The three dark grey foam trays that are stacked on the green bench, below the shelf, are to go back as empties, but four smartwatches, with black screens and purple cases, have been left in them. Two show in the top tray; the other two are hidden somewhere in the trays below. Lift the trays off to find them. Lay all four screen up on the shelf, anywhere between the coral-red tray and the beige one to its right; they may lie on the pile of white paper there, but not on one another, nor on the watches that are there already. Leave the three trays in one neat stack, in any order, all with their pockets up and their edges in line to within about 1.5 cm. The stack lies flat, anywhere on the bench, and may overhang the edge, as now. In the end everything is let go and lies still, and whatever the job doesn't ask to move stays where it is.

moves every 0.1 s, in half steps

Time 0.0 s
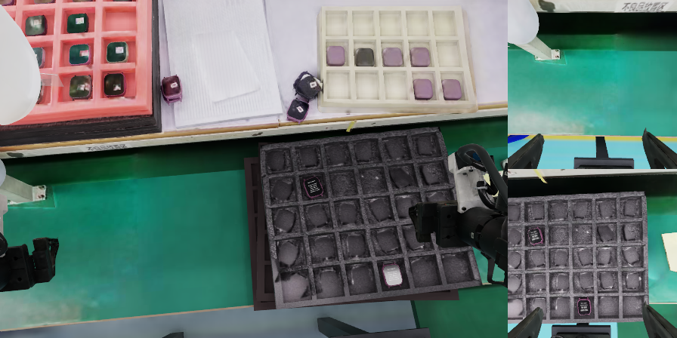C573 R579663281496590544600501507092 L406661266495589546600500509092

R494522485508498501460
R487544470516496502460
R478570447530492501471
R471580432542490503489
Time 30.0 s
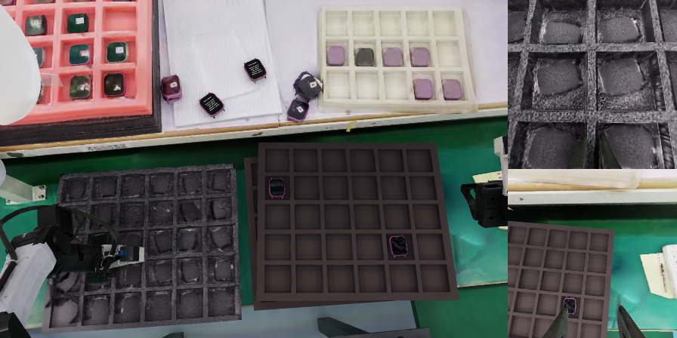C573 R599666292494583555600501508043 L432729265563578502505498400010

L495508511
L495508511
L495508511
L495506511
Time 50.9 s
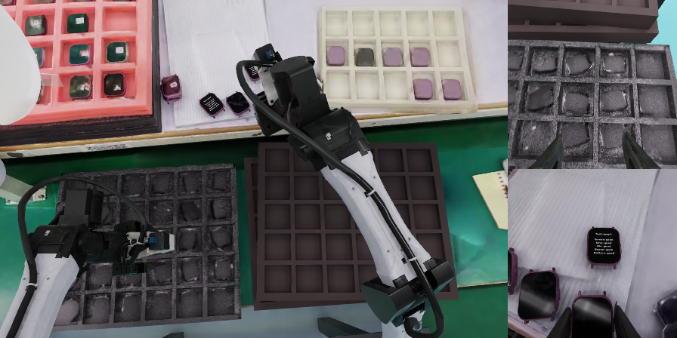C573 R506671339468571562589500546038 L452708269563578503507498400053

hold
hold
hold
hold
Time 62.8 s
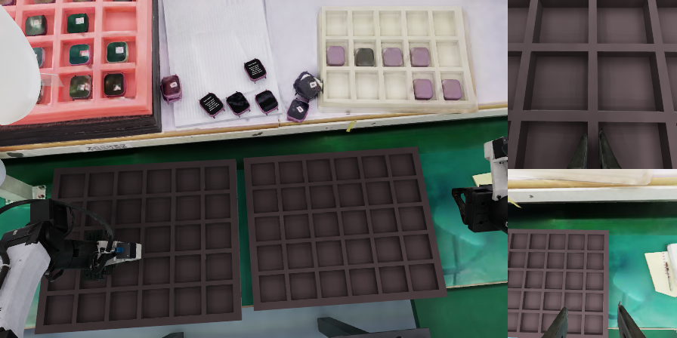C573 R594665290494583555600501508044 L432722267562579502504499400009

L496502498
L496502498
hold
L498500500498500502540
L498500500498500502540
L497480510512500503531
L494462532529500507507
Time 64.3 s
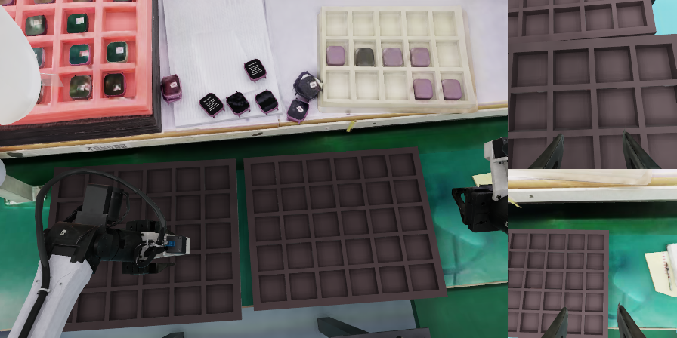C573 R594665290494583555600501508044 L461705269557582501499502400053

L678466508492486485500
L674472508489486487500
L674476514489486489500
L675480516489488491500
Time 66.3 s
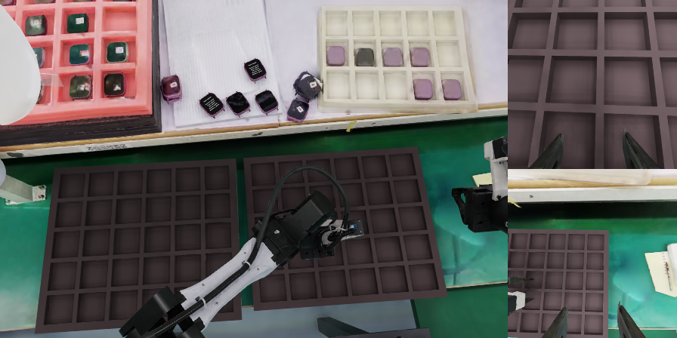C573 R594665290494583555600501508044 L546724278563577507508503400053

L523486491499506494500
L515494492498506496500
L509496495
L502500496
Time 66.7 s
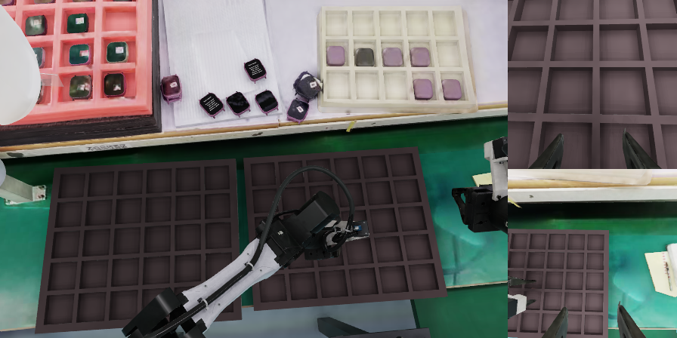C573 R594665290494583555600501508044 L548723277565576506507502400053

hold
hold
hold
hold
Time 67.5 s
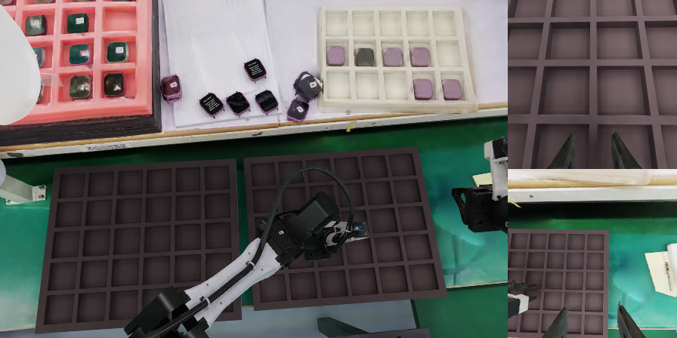C573 R594665290494583555600501508044 L549726276564576504506500400032

L492548499495500507500
L494530499
L496512502
L496504504
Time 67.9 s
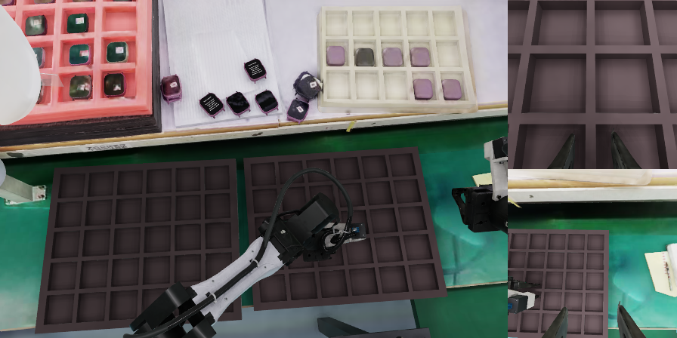C573 R594665290494583555600501508044 L548730276562578502505499400032

L496504502
L496504504
L496504502
L496504502
L494506501
L494506499
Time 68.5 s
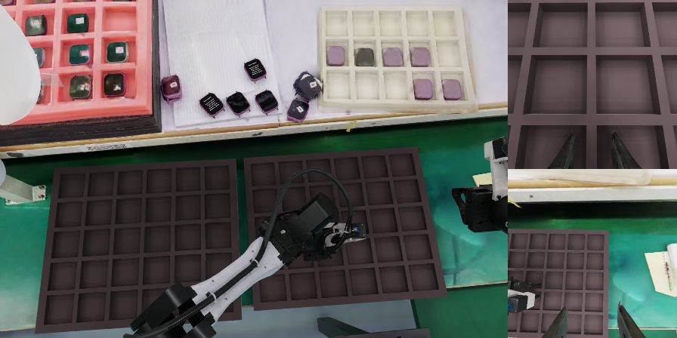C573 R594665290494583555600501508044 L548730276563578503505499400032

L494506499
L494506497
L496504498
L496504498
L496504498
L496504498
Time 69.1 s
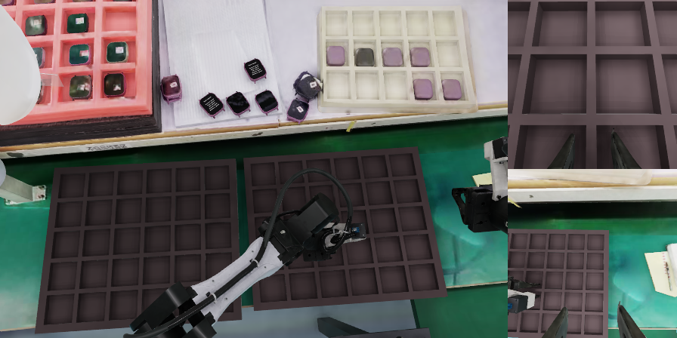C573 R594665290494583555600501508044 L548730276563578503505499400032

L496504498500500502468
L496504500500500502468
L496504498498500502490
L496504498498500502491
L496504498498500502491
L496504496
L496504496
L498482498500500498491
L502458500505500494491
L506430499
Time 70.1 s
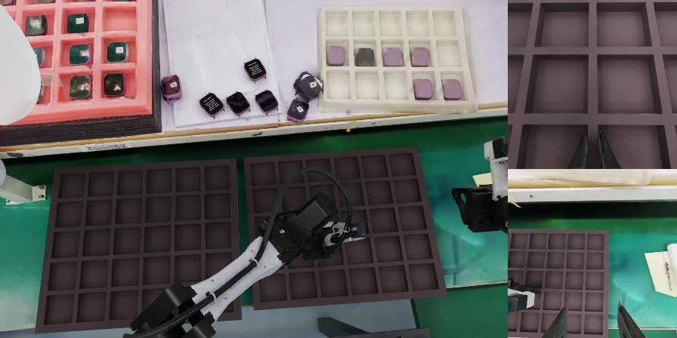C573 R594665290494583555600501508044 L548730276563578503506500400009

L510400499
L518368504502500496491
L528346505503500494491
L523342509507500489491
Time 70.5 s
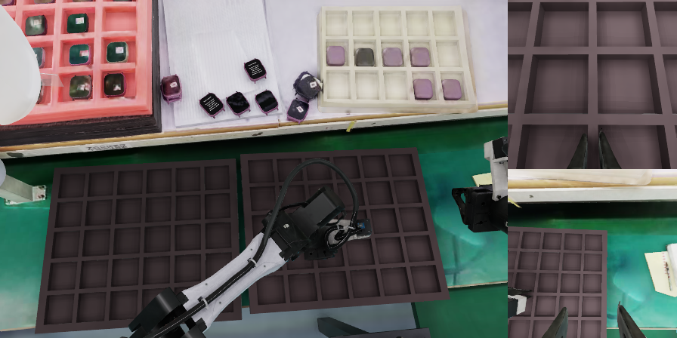C573 R594665290494583555600501508044 L547719276558581500505496400009

L517350510510500487491
L468388500507500491491
L430404500507500489491
L384418491507502489491
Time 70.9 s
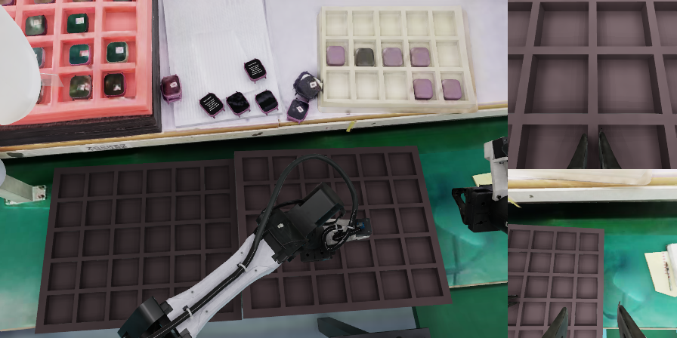C573 R594665290494583555600501508044 L540711273556583498505494400009

L355418500510500487491
L345422500512502485491
L346432494512504485491
L350442489512508487491
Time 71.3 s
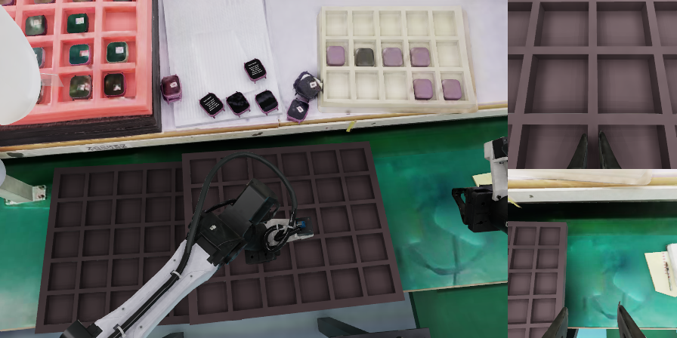C573 R594665290494583555600501508044 L512707273556583500509493401009

L353448487512510487491
L351450485511510489491
L351454485513512489491
L353456485515512488491
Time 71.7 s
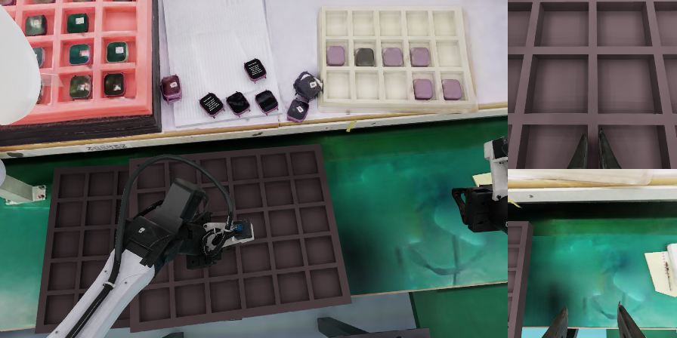C573 R594665290494583555600501508044 L483706271556583499511492401009

L354458487515514488491
L354462487517514488491
L358464490519516488491
L364470491521518488491
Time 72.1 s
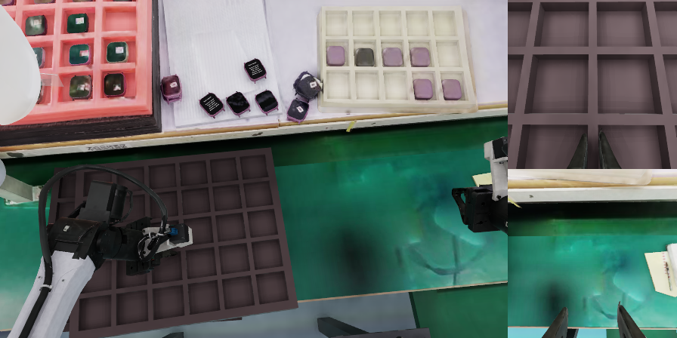C573 R594665290494583555600501508044 L455704268557582498513488402009

L370474493523518491491
L394480498525518493491
L413488506523518493491
L438504511521516494491
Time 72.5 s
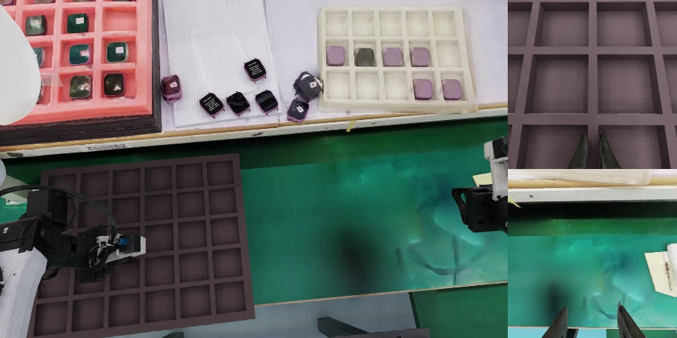C573 R594665290494583555600501508044 L436705265559581498510491401009

L450516514519514496491
L472518513516510498491
L489522509512508497491
L500522504506504497491
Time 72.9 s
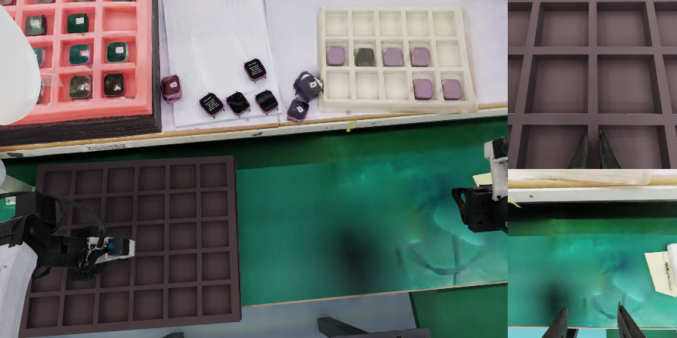C573 R594665290494583555600501508044 L432710266560580500505497400009

L500518502
L500520500
L500522498
L500516498
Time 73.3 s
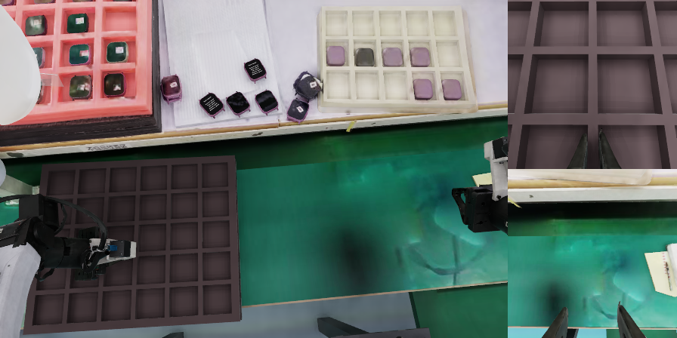C573 R594665290494583555600501508044 L432713267561579502504499400009

L498510498
L498506498
L496504498
L496504498
L496504498
L496504498
L496504498
L496504498
L496504498
L496502498
L498502498
L498502500500500502540
L498502500500500502540
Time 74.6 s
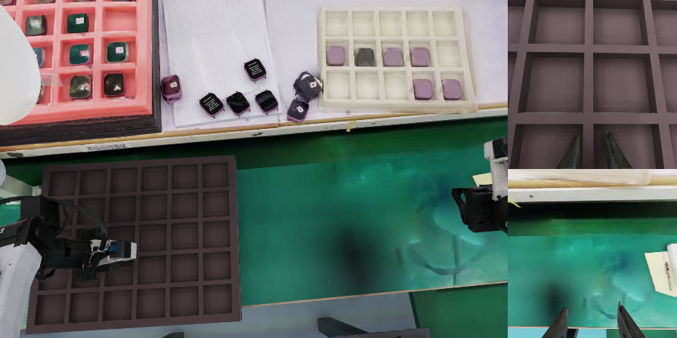C573 R594665290494583555600501508044 L432713265562579499505495400034

L499480506512500503531
L496462518525500507507
L498438514537500510500
L504412504545502509500
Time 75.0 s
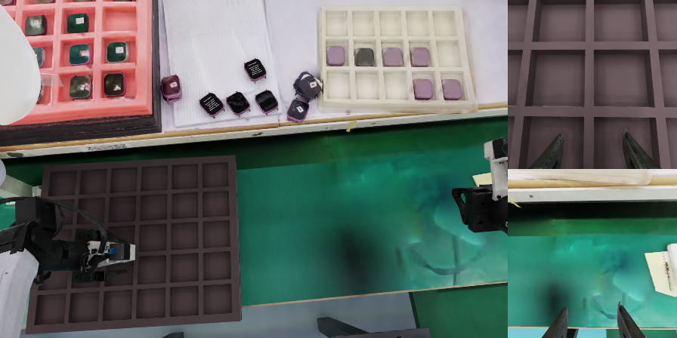C573 R594665290494583555600501508044 L430710266556582506505504400053

L510392499553502508500
L513386495556502506500
L515402496546504503500
L515420496538504502500
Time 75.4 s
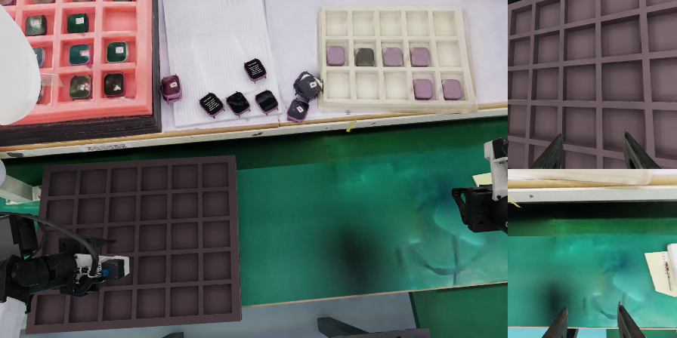C573 R594665290494583555600501508044 L430696265550583526504528404053

L514448500524504499500
L514460502519504496500
L512468503515504494500
L512470503513504493500
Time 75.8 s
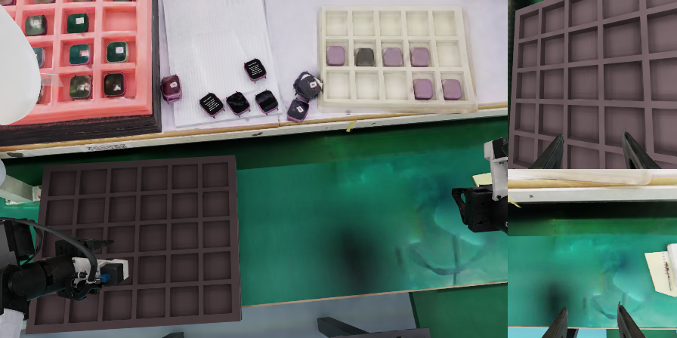C573 R594665290494583555600501508044 L430694265549582529503531405053

L514470504513504493500
L514470504513506493500
L512472503513504493500
L509478505511504495500
L507484505508504497500
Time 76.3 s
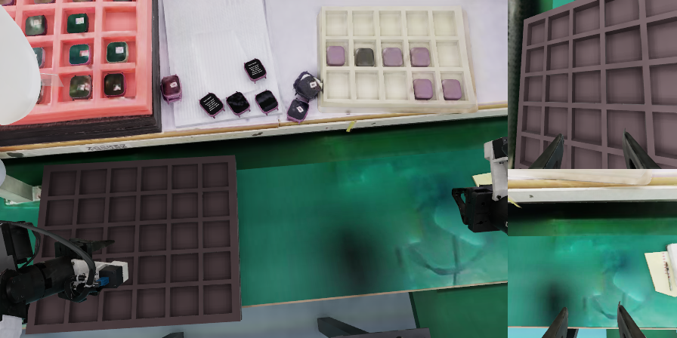C573 R594665290494583555600501508044 L432691264551580531503535406053

L504490504
L502494504
L500496504
hold
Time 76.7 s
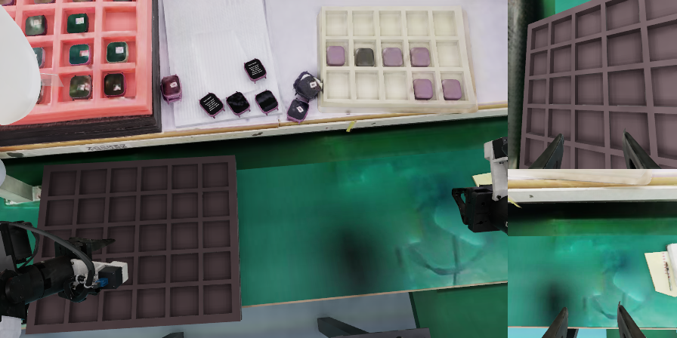C573 R594665290494583555600501508044 L432691265552579532503536407053

hold
hold
hold
hold
